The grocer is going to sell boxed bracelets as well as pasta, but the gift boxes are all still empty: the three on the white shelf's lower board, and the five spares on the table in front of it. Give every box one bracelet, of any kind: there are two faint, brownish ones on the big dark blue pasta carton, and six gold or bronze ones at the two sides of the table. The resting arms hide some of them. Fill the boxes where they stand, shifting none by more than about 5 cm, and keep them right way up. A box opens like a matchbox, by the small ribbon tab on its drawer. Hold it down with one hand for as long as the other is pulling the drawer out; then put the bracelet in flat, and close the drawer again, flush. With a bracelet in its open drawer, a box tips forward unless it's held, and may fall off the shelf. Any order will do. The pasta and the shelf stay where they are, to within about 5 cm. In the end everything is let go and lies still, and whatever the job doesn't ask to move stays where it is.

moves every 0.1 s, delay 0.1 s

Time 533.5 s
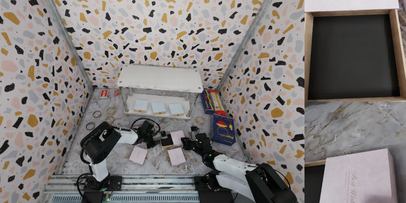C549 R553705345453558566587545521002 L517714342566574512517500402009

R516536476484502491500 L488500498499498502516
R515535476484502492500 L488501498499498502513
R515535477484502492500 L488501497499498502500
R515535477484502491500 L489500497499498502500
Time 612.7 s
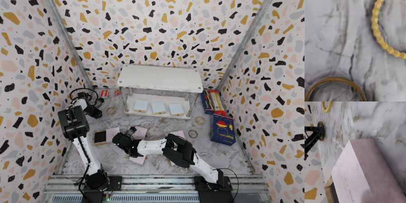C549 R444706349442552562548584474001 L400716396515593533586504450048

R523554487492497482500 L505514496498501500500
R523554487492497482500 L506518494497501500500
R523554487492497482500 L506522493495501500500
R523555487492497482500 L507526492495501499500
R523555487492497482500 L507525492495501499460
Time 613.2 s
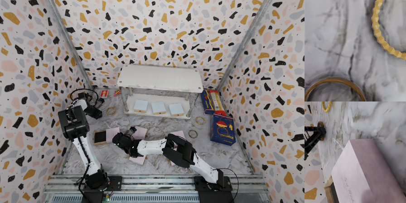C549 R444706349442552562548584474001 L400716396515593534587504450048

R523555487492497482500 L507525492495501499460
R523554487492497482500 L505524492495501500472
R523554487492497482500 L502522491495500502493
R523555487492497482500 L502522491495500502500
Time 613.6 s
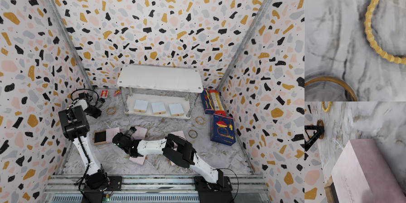C549 R444706349442552562548584474001 L402716396518592534586502449004

R523554487492497482500 L501522491495500502500
R523554487492497482500 L501522491495500502500
R523554487492497482500 L502505487493501499497
R523555487492497482500 L503489483491501497497
R523555487492497482500 L504474476491503499497
R523554487492497482500 L505461472493506501497
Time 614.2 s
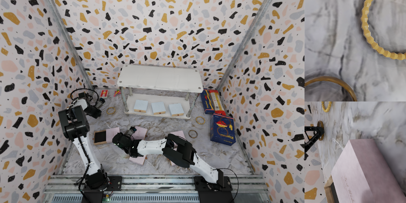C549 R444706349442552562548584474001 L402715394518593530586499449004

R523554487492497482500 L507460463496508503497
R523554487492497482500 L507456459500509504497
R523555487492497482500 L507461457501508504497
R523554487492497482500 L506472455500508504497
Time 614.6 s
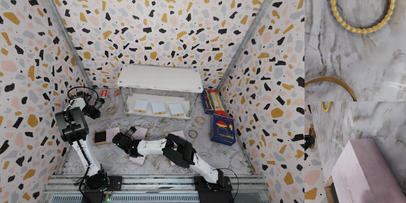C549 R444706349442552562548584474001 L405706385519595525583498444004

R523554487492497482500 L507481453500508504497
R523554487492497482500 L508486451499508504497
R523555487492497482500 L509485451499507504497
R523554487492497482500 L508484454500507503497
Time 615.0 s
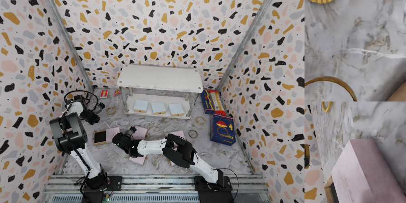C549 R444706349442552562548584474001 L408702371518596522579499439004

R523555487492497482500 L509485453499507503497
R523555487492497482500 L507489462499506502497
R523554487492497482500 L508490461498506502497
R523555487492497482500 L509492461498506502497
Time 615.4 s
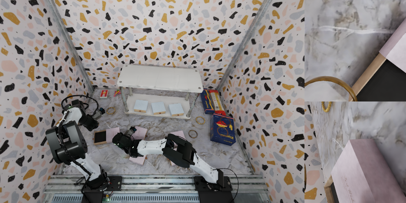C549 R444706349442552562548584474001 L411699359517596521576500435004

R523554487492497482500 L509493460498506502497
R523555487492497482500 L508492464499505502497
R523555487492497482500 L506494473499504501497
R523554487492497482500 L507498478499504501497
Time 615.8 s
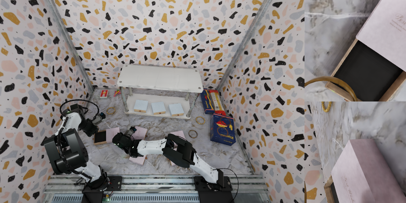C549 R444706349442552562548584474001 L414697350517597519574501432004

R523555487492497482500 L509501481499503501497
R523554487492497482500 L509503482
R523554487492497482500 L509501486
R523554487492497482500 L507500490501503501497
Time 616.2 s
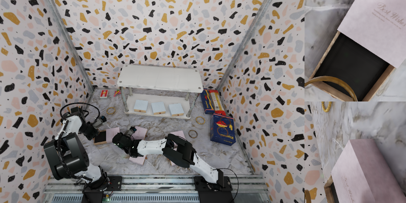C549 R444706349442552562548584474001 L416699345517597517573499431004

R523555487492497482500 L507500491502503501497
R523554487492497482500 L508500491502503501497
R523554487492497482500 L508500491502503501497
R523554487492497482500 L506498494502503501497
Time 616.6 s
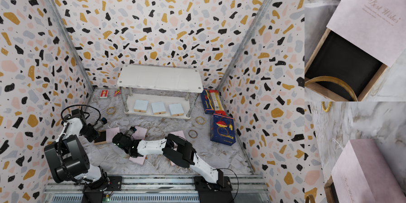C549 R444706349442552562548584474001 L417700342517597517573499431004

R523555487492497482500 L504498496502502501498
R523555487492497482500 L504497497502502501498
R523554487492497482500 L504497497
R523554487492497482500 L504497497
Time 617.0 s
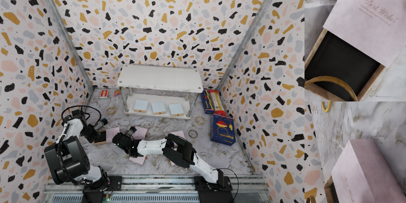C549 R444706349442552562548584474001 L418700342517597518572500431004

R523555487492497482500 L503497497
R523554487492497482500 L503497496
R523554487492497482500 L503497496
R523554487492497482500 L504497496
R523555487492497482500 L504497496
R523555487492497482500 L504497496
R523554487492497482500 L503497496
R523554487492497482500 L503497496
R523555487492497482500 L503498497
R523554487492497482500 L503499497
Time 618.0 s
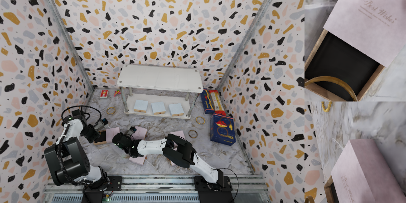C549 R444706349442552562548584474001 L418699342516597518572501431004

R523555487492497482500 L503499497
R523554487492497482500 L502499497
R523554487492497482500 L502499497
R523554487492497482500 L502499498
R523554487492497482500 L502499498
R523554487492497482500 L502499498
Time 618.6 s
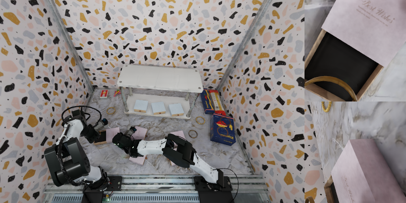C549 R444706349442552562548584474001 L418699342516597518572501430004

R523555487492497482500 L501499498
R523554487492497482500 L501499498
R523554487492497482500 L501499498
R523554487492497482500 L501499498
R523554487492497482500 L504505503
R523554487492497482500 L506512508500501501498
R523555487492497482500 L508516509
R523555487492497482500 L507519508498500500498
R523554487492497482500 L503519505497499500498
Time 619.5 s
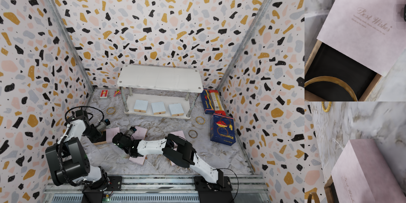C549 R444706349442552562548584474001 L421702343516597519569502428004

R523554487492497482500 L500518504
R523554487492497482500 L499517502
R523554487492497482500 L499516501
R523554487492497482500 L500513501
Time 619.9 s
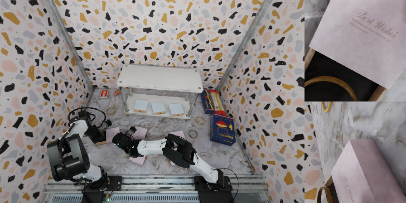C549 R444706349442552562548584474001 L421706344516597517569502427004

R523554487492497482500 L501511504
R523554487492497482500 L503509505
R523554487492497482500 L503509504498498499498
R523555487492497482500 L501508502500498497498
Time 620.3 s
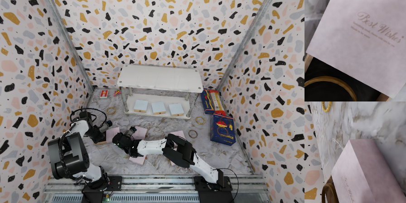C549 R444706349442552562548584474001 L422708345516597518569502427004

R523554487492497482500 L500507500501497496498
R523554487492497482500 L500506498502498495498
R523555487492497482500 L501505497503498495498
R523555487492497482500 L500503499503499496498
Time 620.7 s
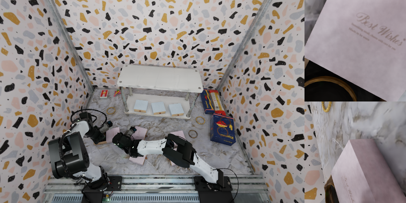C549 R444706349442552562548584474001 L422710344517597518569501428004

R523555487492497482500 L501500502503499497498
R523554487492497482500 L501499503503500497497
R523554487492497482500 L501499503502499498498
R523554487492497482500 L501499502502499498498
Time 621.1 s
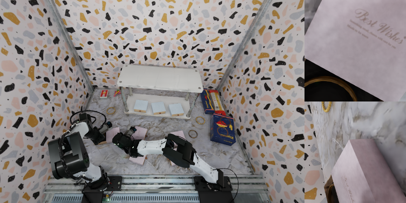C549 R444706349442552562548584474001 L422711344518596520570501428004

R523555487492497482500 L501498502
R523555487492497482500 L501499501
R523554487492497482500 L501498501
R523554487492497482500 L501498501
R523554487492497482500 L501498502
R523554487492497482500 L501499502
R523555487492497482500 L501499502
R523555487492497482500 L501499501
R523554487492497482500 L501499501
R523555487492497482500 L501499501
R523555487492497482500 L501498502
R523555487492497482500 L501498502
R523554487492497482500 L501499501
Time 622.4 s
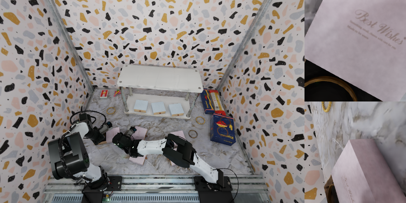C549 R444706349442552562548584474001 L422711344518596520570502428004

R523554487492497482500
R523554487492497482500
R523555487492497482500
R523555487492497482500
R523554487492497482500
R523554487492497482500
R523555487492497482500
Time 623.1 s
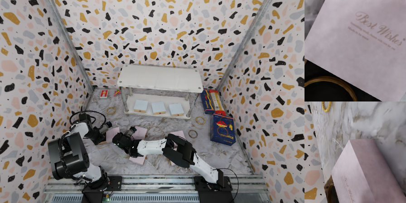C549 R444706349442552562548584474001 L422710344519596521570502429004

R523555487492497482500
R523554487492497482500 L500500500500500500514
R523555487492497482500 L499500500500500500512
R523555487492497482500 L500491495498501499508
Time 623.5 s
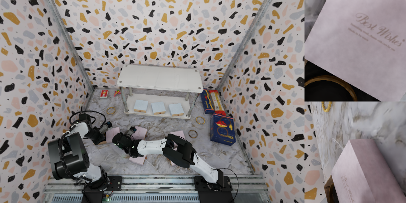C549 R444706349442552562548584474001 L422710344520596522570502429015

R523555487492497482500 L500482489495502498500
R523555487492497482500 L488478490496510499507
R523555487492497482500 L477477493497519500507
R523555487492497482500 L466486496498526501520
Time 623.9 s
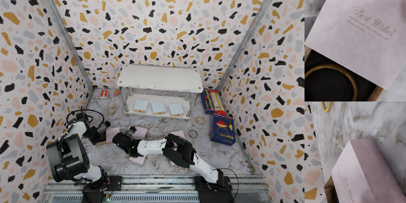C549 R444706349442552562548584474001 L418704343520596521567502426021

R523555487492497482500 L464497495496531501516
R523555487492497482500 L477504493495526500508
R523555487492497482500 L479512495496526501508
R523555487492497482500 L477517499497528502508
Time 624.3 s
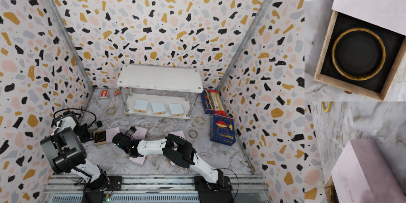C549 R444706349442552562548584474001 L408703344522596517552503414038

R523555487492497482500 L479517501497523502505
R523555487492497482500 L489522504497523503500
R523555487492497482500 L500526507498524504500
R523555487492497482500 L516520509499517500500
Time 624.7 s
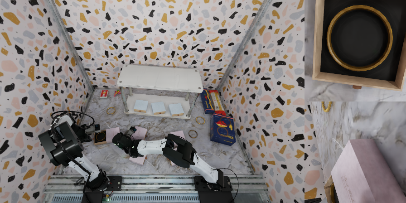C549 R444706349442552562548584474001 L403708345524596512533504406044

R523555487492497482500 L531514508498509495500
R523555487492497482500 L528507503498504494500
R523555487492497482500 L533505502498501492500
R523555487492497482500 L537503504499500491500
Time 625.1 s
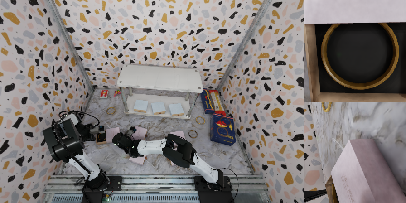C549 R444706349442552562548584474001 L409712348526596510522504403044

R523555487492497482500 L543502505499500490500
R523555487492497482500 L546499507500500489500
R523555487492497482500 L540498506500499490500
R523555487492497482500 L536498504500499491500
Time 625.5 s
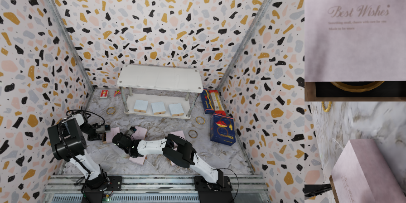C549 R444706349442552562548584474001 L420713350534594510521503402044

R523555487492497482500 L528498502499499493500
R523555487492497482500 L523498500498500495500
R522555487491497482500 L518498498498500496500
R522555487491497483500 L517498497498501496500
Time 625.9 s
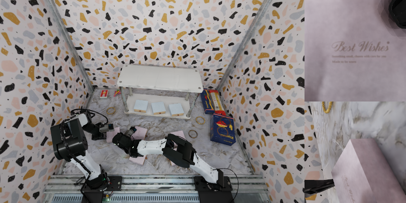C549 R444706349442552563548584474001 L425713352536592512522504403044

R516540490494498487500 L516498496497501495500
R510526494496498492500 L516499496497501495500
R507518495497499494500 L516498496497501494500
R505501497498498496500 L512488492497498491500
R504484500499498497500 L508477488498494488500
R509470504499496496500 L508465494502489485500
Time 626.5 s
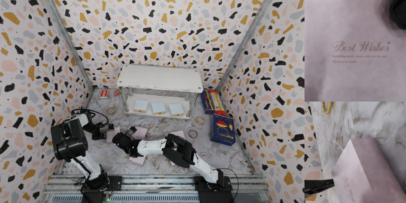C549 R444706349443552563548584474001 L425712352536592512523504403044

R514456508500494495500 L509456501507484483500
R520448515501492497500 L515462510509484485500
R523439525504493501500 L520470515509484487500
R524438529506493504500 L523479515508486488500
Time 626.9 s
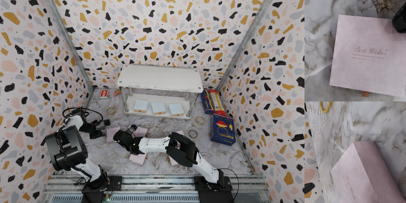C549 R448702350443557559554580475001 L426700353544586528537511408044

R525446530506493505500 L524484516508485488500
R526453527506492504500 L526485518509485489500
R525456527506492505500 L525485519509485489500
R525455528507492505500 L524485520509485490500
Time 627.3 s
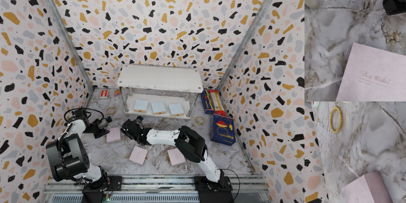C549 R458695361442557558556580477001 L433696356546579541551514415044

R525454529508492506500 L523486520509485490500
R525454528508493506500 L523487519509485491500
R526455528508493506500 L522487519509485490500
R526455529508493505500 L522486520510484491500
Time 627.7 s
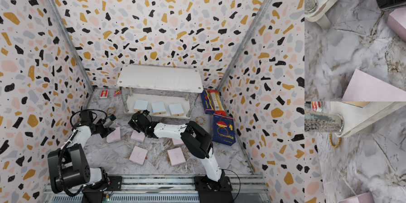C549 R468693371441558556558579480001 L441693359547571553563516424044

R526456528508493505500 L520487520510484492500
R527457529509493505500 L519487520510483492500
R528459528509493504500 L518486522510482492500
R526460527509493504500 L517485522510482492500
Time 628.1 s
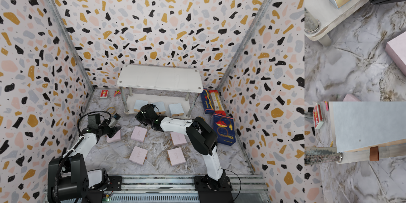C549 R479691382440557555559579483001 L451692362546562564573514433044

R523461531509494504500 L518482524512480491500
R520462533509495504500 L519480526513477490500
R512462527509496504500 L513480525512480492500
R502463517508496505500 L511473529515477491500
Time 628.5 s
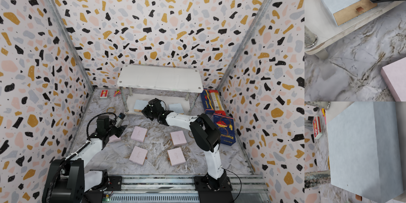C549 R487690391439556556559579485001 L459691364543556571581512442044

R496470507507496504500 L511468533517474490500
R495475503505496503500 L519473530517472487500
R495476503505497503500 L524479527517471485500
R495476503505497503500 L521483525516471485500
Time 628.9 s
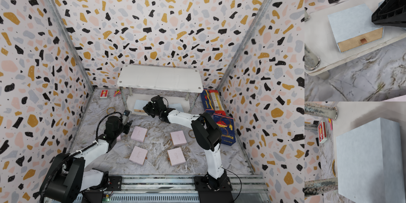C549 R488687394438555556558580487001 L468686370535544583590510457044

R496475504505498503500 L516481525515472485500
R496476504505498503500 L509478524515475486500
R496475504505498504500 L505478523513480489500
R496475504506498504500 L505479523512485491500
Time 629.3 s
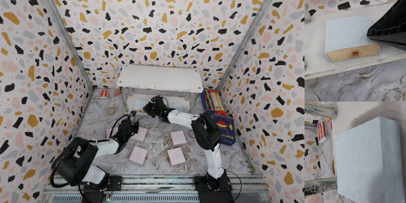C549 R488688394438555556559580487001 L476688373522537590596505474044

R496475504506498504500 L505483520510489493500
R496475504506498504500 L505488517508492495500
R496475504506498504500 L506490514507493496500
R496475504506498504500 L507490513506494496500
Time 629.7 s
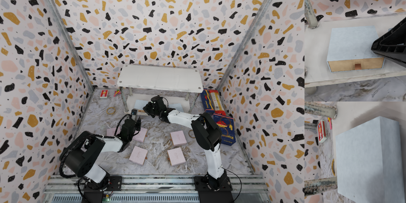C549 R488688394438555556559580487001 L477687377517532593598502481044

R496476504505498504500 L508490513506495496500
R497477504505499503500 L507492512505495497500
R497479503504499503500 L505492511505495497500
R498482502503500502500 L504491509505496498500
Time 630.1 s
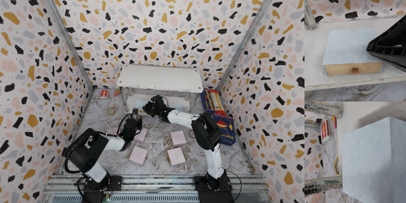C549 R487686394436553556558581489001 L479688379516531594598501483044

R499483502503500502500 L502490508505496498500
R500484502503500502500 L502490508505496498500
R500485502503500502500 L502490507505496498500
R500485502503500502500 L502490507505496498500
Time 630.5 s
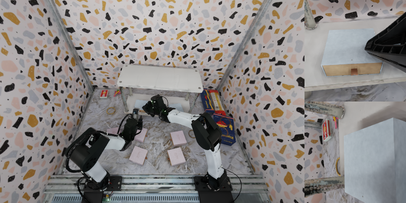C549 R487685394436553556558581490001 L479688379516531594599501483044

R500485502503500502500 L502491507505496498500
R500485502503500502500 L502491507505496498500
R500485502503500502500 L502491507504496498500
R499485501502500502500 L502492507504496498500
R499486501 L502492507504497498500
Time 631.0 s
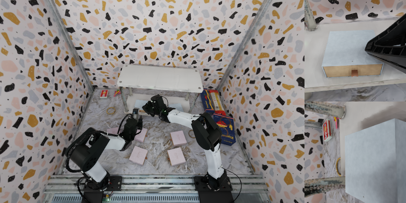C549 R487685394436552556558581490001 L479688379516530594599500483044

R499488500 L502492507504497499500
R500491500 L502492507504497499500
R500493500 L502492507504497499500
R501493500 L502492507504497499500
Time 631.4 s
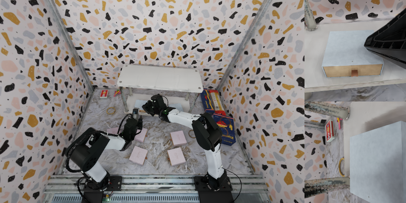C549 R486683395435551557557582491001 L479688379516530594599500483044

R500493500 L502492507504497499500
R500493499 L502493505504497499500
R500493499 L501495503503498499500
R500493500 L500497502
